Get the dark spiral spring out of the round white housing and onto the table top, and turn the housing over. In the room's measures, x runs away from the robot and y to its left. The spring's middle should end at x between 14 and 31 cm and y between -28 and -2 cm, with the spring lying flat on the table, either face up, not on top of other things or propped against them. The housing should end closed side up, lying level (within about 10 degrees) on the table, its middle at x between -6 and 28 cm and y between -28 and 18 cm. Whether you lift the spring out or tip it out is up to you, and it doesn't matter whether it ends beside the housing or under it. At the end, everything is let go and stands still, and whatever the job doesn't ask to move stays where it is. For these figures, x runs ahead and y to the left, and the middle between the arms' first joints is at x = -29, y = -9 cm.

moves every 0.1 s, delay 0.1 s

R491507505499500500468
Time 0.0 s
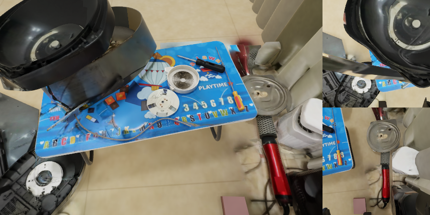C562 R592535293503586551600501493092 L417538298500590544600501497092

R482513510497499500468
R474520515496500500485
R473523518495502500500
R473526519495503501500
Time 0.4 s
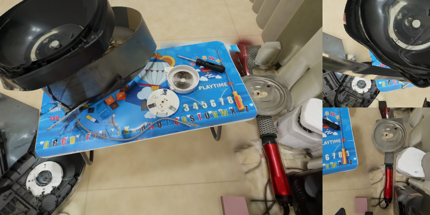C562 R585540296501587549600500498061 L417538298500590544600501497092

R473526519495504501500
R472526519495505500500
R472525519495504500500
R472526519495504500500
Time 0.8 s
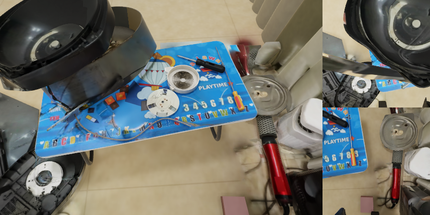C562 R575548302500590543600501499061 L417538298500590544600501497092

R473526518495504500500
R472527518495504500500
R472527518496504500500
R471527519496504500500
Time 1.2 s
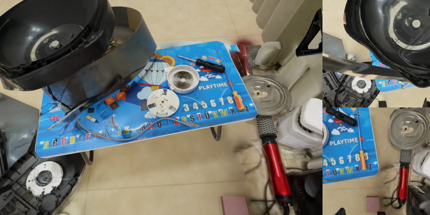C562 R565557308500593537600500499061 L417538298500590544600501497092

R471527518496503500500
R471526519496503500500
R470523521497503500500
R469520523498503500500
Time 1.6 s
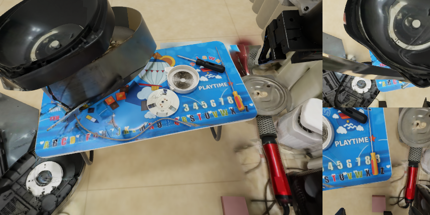C562 R555568313501596529600500500061 L417538298500590544600501497092

R468518524499502501500
R468518524499502501500
R468518524499502501500
R467519524499502501500
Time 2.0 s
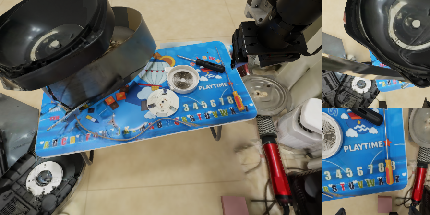C562 R546577318501597523600499500061 L417538298500590544600501497092

R467520524499502501500
R466521523498501502500
R466522522498501502500
R466523520497501502500
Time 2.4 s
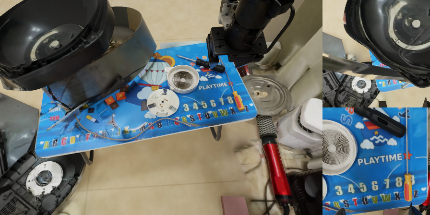C562 R536585325501598520600498501061 L417538298500590544600501497092

R467522518496501502500
R474515513498501502500
R477512511498501502500
R479508510499501503500
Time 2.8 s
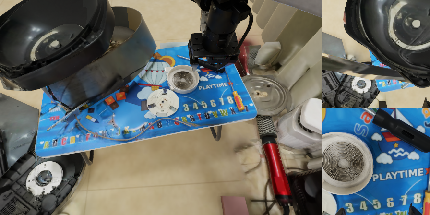C562 R528593330503599515600497501061 L417538298500590544600501497092

R479509511499501503500
R481510508498501502500
R483509506
R484507506
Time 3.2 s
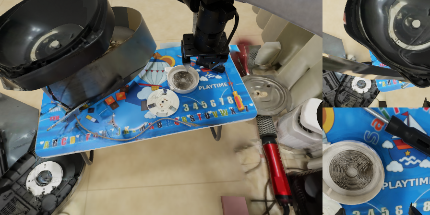C562 R524596333502599513600497501061 L417538298500590544600501497092

R486505505
R486505505499501502500
R487506504
R486507504
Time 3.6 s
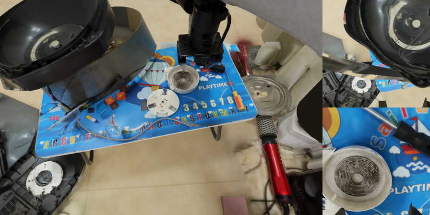C562 R522598335502599512600497501060 L417538298500590544600501497092

R488505502
R490502501
R492500501
R493501501
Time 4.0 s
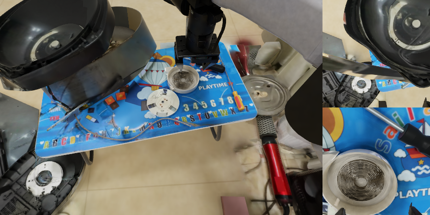C562 R521599335502599512600498501060 L417538298500590544600501497092

R493501500
R493501500
R493501500
R495501500
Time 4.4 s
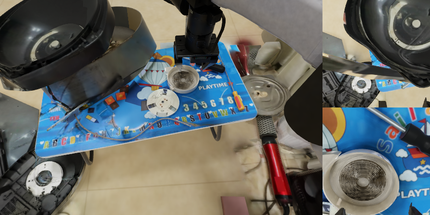C562 R520599335501599512600498501060 L417538298500590544600501497092

R498501500
hold
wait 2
R495510499
R490518498
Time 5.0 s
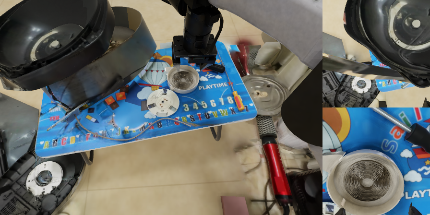C562 R519600335501599512600499500060 L417538298500590544600501497092

R490520496
R495525493497500499500
R500526494497500499500
R503524495
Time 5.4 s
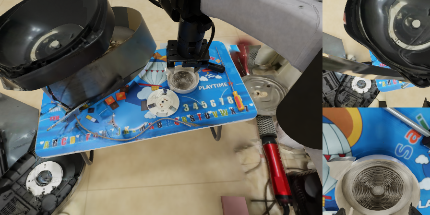C562 R515604336499599514600501501060 L417538298500590544600501497092

R504519495497500498500
R503512496
R503510497
R503508497
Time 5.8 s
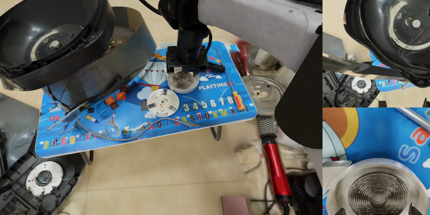C562 R515608335500599512600500501060 L417538298500590544600501497092

R503506497
R503506497499500499514
R503506497499500499514
R503506496499500499507
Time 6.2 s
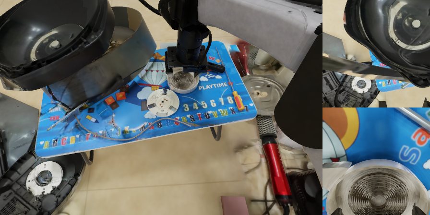C562 R515609335500599512600500501070 L417538298500590544600501497092

R502503497
hold
R500497501
R500500501
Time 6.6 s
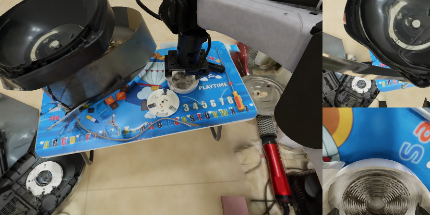C562 R516611334501599511600499501074 L417538298500590544600501497092

R500503500
R500503500
R501503499
R501505498
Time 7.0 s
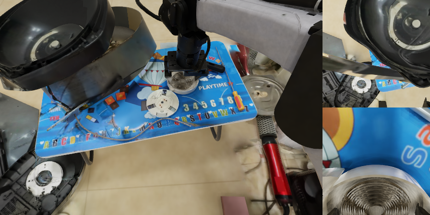C562 R515612335500599512600500501074 L417538298500590544600501497092

R501507498
R501508498
R501508498
R502508498
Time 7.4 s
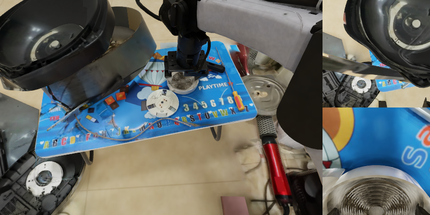C562 R515612335500599512600500501074 L417538298500590544600501497092

R502508498
R502508498
R502508498
R501508498
R502508498
R502508498
R502508498
R502508498
R502508498
R502508497
R502508497
R502508498
R502508498498500499495
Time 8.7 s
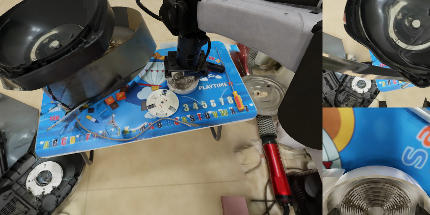C562 R515612335499599513600501501074 L417538298500590544600501497092

R502508498498500499495
R502508498498500499495
R502507498498500499495
R502507498498500499495
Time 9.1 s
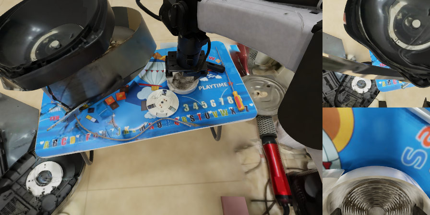C562 R515612335500599513600500501067 L417538298500590544600501497092

R500500500500500500495
R500500500500500500495
R500500500500500500495
R500500500500500500508
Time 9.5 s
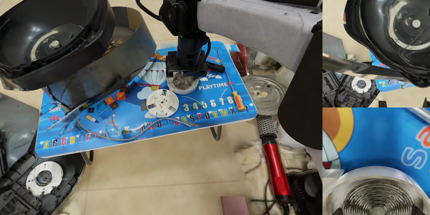C562 R515612335500599513600500501065 L417538298500590544600501497092

R500500500499500499500
hold
R498496503
R497492505
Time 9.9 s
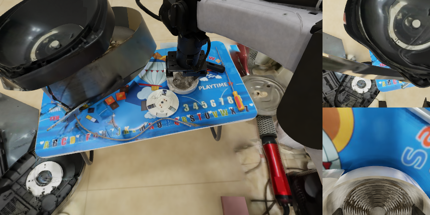C562 R515612335500599512600500501065 L417538298500590544600501497092

R496483505
R496475505
R497468504
R496462505504500503500
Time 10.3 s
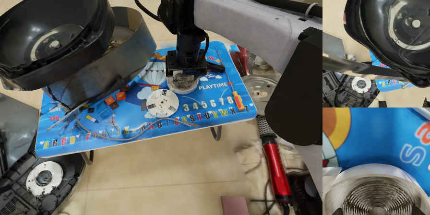C562 R516611334502600508600498501066 L417538298500590544600501497092

R496466506505500503500
R495472507505500503500
R496479506504500503500
R496481506505500503500
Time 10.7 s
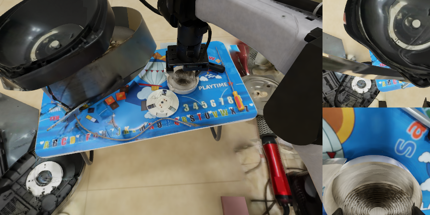C562 R516607334502600508600498501066 L417538298500590544600501497092

R496483505504500503500
R498483503503500502500
R497484503503500502500
R497484505504500502500
R498487504503500502500
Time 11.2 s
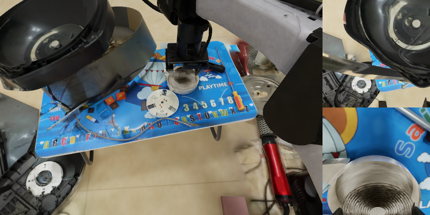C562 R515605335502600509600498501066 L417538298500590544600501497092

R499489502
R499490502
R499491501
R499491501
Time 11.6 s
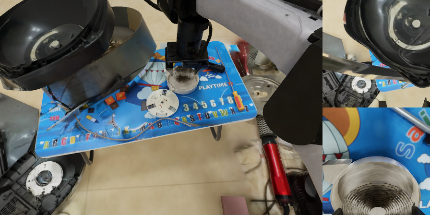C562 R515605335501600510600499501066 L417538298500590544600501497092

R500491501
R500493501
R500497500
hold
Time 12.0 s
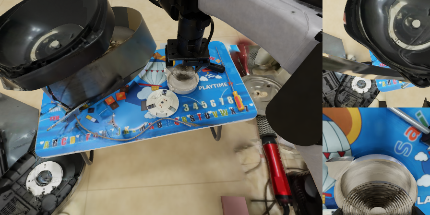C562 R515602335500599511600500501066 L417538298500590544600501497092

hold
R500502500
R500503500
R500503500
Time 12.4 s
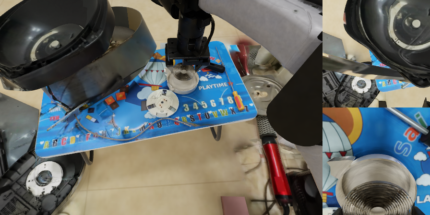C562 R515602336500599511600500501066 L417538298500590544600501497092

R500503500
R500503500
R500503500
R500503500
R506503498500505499500
R511503496500511499500
R519502493499518499500
R523497492500523500500
R527494495501526500500
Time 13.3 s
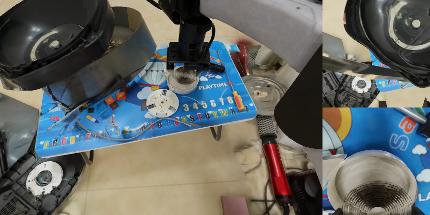C562 R517604333501600510600500492066 L417538298500590544600501497092

R530495496501528500500
R531498496501529499500
R531501495501529498500
R531502495501529498500
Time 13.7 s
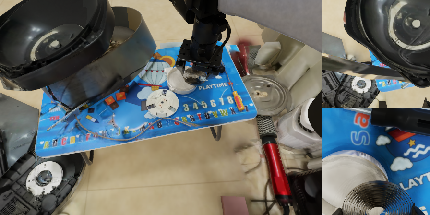C562 R524603332502600509594501467066 L417538298500590544600501497092

R531502496501529498500
R532504497501529497500
R532506498501529497500
R528512498501528497500
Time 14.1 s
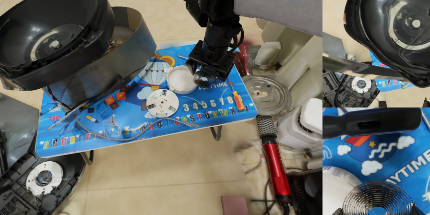C562 R532604330505600508582500443066 L417538298500590544600501497092

R524516498501528497500
R517518500501521497500
R512518501501514497500
R510514501501508496500
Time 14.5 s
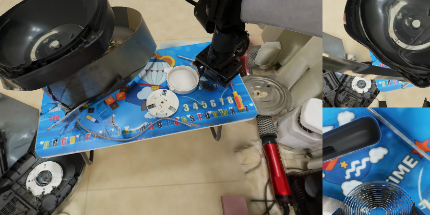C562 R536608331506600508567502426066 L417538298500590544600501497092

R510514499499505496500
R511514498498503495500
R510514500498502496500
R509514503498502496500
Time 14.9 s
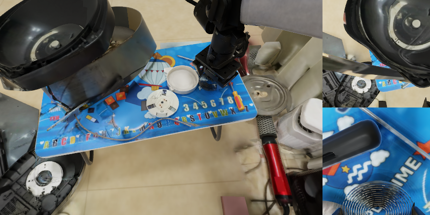C562 R536609331506599509564503423066 L417538298500590544600501497092

R508514506498502496500
R507514509498502496500
R508516506498502495500
R508518504497502495500
